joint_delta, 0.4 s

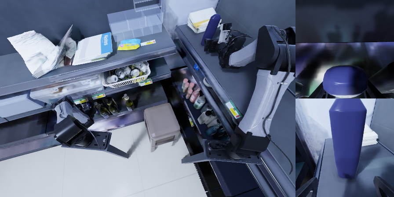R joints -5 132 72 51 -15 -3, 605 -314 611, 97 18 -16, 18 -98 0, 92. L joints 49 206 97 80 24 13, 331 584 157, 83 31 -46, 36 -93 1, 55. Camera -84 -1 1078, 49 8 -87, 8 -100 -5

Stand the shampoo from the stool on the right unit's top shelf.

R508477431548439493501 L582439365541620580459
